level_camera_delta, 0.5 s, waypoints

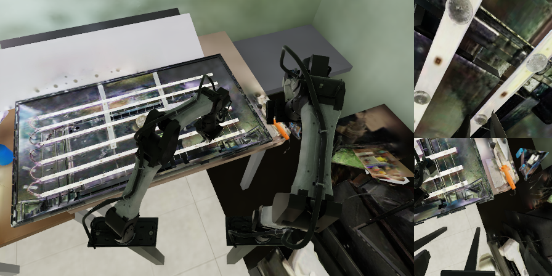R 246 584 448, 0 90 43, 100 -1 3, 92. L 25 856 537, 2 100 -2, 79 -3 -61, 19. Camera 881, 2 85 53, 100 -2 0

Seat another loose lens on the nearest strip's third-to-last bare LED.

R500500500 L502458502512499492510
